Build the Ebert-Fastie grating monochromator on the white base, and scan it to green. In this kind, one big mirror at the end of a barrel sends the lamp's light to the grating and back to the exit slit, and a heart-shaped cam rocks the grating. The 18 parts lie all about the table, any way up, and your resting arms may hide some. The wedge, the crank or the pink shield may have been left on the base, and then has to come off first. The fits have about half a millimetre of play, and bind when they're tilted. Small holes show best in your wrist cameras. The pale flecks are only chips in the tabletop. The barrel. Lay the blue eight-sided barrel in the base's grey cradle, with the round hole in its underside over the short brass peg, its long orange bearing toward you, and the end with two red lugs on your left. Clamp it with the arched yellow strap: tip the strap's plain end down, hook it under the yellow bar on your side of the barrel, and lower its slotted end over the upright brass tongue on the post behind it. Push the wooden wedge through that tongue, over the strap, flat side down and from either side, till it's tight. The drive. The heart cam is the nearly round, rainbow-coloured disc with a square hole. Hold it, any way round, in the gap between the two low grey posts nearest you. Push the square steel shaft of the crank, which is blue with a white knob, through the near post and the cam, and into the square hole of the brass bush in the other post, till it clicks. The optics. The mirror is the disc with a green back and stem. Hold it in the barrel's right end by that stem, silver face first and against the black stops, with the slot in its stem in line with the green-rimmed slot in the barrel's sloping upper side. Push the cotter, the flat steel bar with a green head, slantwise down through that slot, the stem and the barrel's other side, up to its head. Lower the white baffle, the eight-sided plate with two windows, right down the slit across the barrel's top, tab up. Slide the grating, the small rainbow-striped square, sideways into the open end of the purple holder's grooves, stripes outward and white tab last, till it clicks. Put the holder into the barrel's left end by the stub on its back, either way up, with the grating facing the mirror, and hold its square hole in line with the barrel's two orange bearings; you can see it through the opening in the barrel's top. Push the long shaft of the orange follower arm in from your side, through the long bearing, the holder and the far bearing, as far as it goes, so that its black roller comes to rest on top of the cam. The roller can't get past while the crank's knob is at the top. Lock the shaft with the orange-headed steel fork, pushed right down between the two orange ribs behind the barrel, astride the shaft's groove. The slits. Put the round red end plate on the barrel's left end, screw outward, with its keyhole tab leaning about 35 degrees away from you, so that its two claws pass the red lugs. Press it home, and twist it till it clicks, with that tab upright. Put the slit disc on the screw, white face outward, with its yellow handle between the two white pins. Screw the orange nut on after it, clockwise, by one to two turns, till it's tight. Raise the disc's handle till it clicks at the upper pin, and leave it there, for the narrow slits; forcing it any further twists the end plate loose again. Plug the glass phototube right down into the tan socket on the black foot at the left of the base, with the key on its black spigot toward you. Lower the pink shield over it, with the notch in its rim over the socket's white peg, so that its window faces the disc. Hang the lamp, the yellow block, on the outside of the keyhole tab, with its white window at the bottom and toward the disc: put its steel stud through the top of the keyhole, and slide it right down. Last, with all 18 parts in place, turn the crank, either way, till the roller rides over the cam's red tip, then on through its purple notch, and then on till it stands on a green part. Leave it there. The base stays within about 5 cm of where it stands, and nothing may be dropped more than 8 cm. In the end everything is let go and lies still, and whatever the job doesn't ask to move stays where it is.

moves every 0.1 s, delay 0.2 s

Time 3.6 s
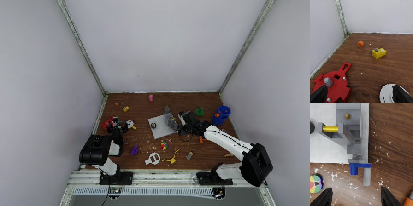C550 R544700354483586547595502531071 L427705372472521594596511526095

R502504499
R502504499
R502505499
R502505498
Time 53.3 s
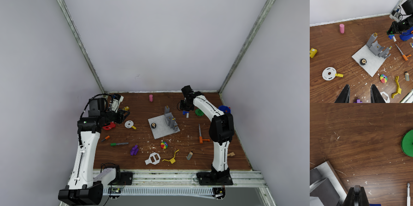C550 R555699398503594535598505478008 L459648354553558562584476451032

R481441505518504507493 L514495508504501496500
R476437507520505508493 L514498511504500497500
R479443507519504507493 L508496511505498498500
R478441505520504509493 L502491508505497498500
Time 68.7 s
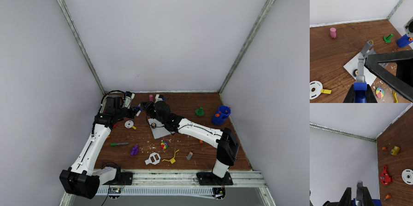C550 R479648372435524572535594501018 L473655365555556561583469454016

R525507491500502494500 L504531496474485496490
R532512504501503489500 L504531496475484497490
R538516513502504484500 L503530497476483498490
R543520519502504481500 L503526497479484499490
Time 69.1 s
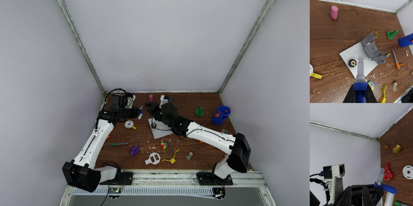C550 R485642365434520572533594504018 L475662364551568552586456474016

R545523520502503479500 L503524497482485499490
R543525517501502478500 L502521496484486500490
R529525510500500481500 L501515498489490500490
R529525509499500481500 L501516498489490501490
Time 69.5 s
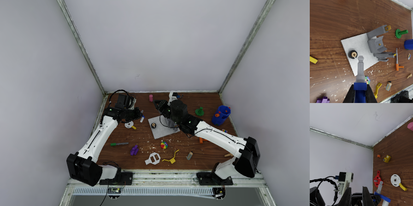C550 R500641370441523577543590506018 L476670362545578544587452496016

R533527509499500480500 L501517498488489502490
R540527511499500479500 L503520496487489502490
R532525509498500482500 L502517497489491502490
R532524506498499482500 L500518496489490503490
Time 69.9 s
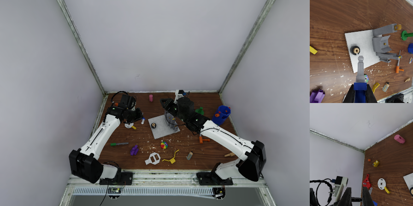C550 R510642373445528579555583508018 L477674361541583539587452510016

R533526504498499481500 L500519495489489503490
R540527504497499479500 L501521495487488504490
R533525504497500483500 L501518495489490503490
R533525502497499483500 L500519495489490504490
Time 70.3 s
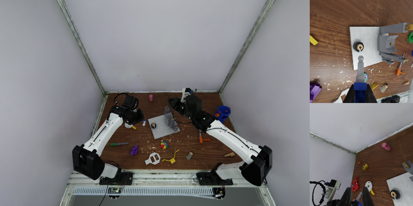C550 R522643375451532581565575509018 L478678360537587533586455523016

R534528500496498482500 L499519494489489505490
R541529499495498480500 L500522492488487506490
R533525500495499484500 L499518494490490505490
R531525496495498483500 L498519493490489506490
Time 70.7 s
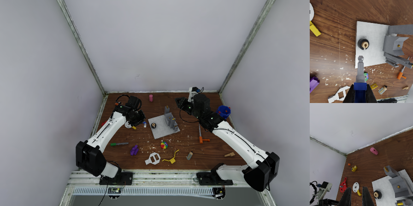C550 R534644376457536582574566510018 L479683359531591527585460535016

R533528494494497483500 L497520492490488506490
R540530492493498481500 L498523491489487507490
R533527495494499484500 L498519492490489507490
R530527491493497484500 L496521491490489508490
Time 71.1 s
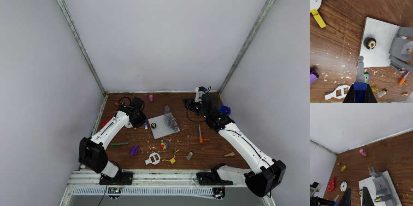C550 R546646375462541583582557509018 L480687357526594522582466547016

R532530488492496484500 L495522490490488509490
R538531485492496483500 L496524488489486510490
R530528488492498486500 L495520490491489508490
R526527485492496486500 L494522489491488509490
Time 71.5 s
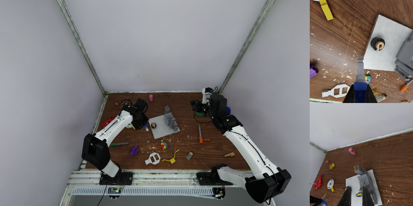C550 R557648372469545583589546508018 L481692356519597517578475557016

R528529483491496485500 L493523488491487510490
R535531479490496484500 L493527485490486512490
R528528483491497487500 L493524486491489511490
R524528479491495488500 L490528485491489512490
